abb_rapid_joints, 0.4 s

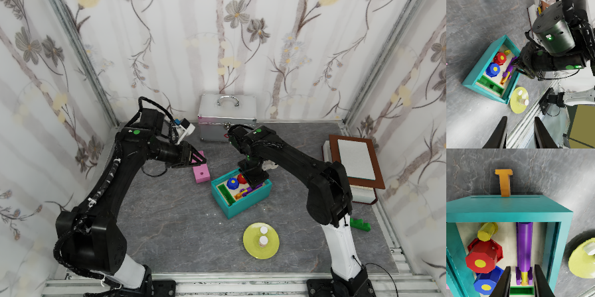R joints 37 125 114 -78 2 98, 336 -49 107, 0 -2 -100, -87 -50 1, 26. L joints -9 89 85 -59 51 -6, 317 127 268, 15 -79 -59, -35 -60 72, 29. Camera -127 59 881, 63 -1 -78, -1 -100 0
T_ROB_R: MoveAbsJ [37.5,125.1,114.3,-78.0,1.7,97.6], vmax, fine, tool0;
T_ROB_R: g_MoveTo 26.2;
T_ROB_L: MoveAbsJ [-9.2,89.2,85.1,-59.5,50.7,-6.5], vmax, fine, tool0;
T_ROB_L: g_MoveTo 29.1;

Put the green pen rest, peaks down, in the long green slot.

T_ROB_R: MoveAbsJ [28.9,112.4,103.6,-82.7,6.9,102.7], vmax, fine, tool0;
T_ROB_R: g_MoveTo 42.7;
T_ROB_L: g_MoveTo 29.4;
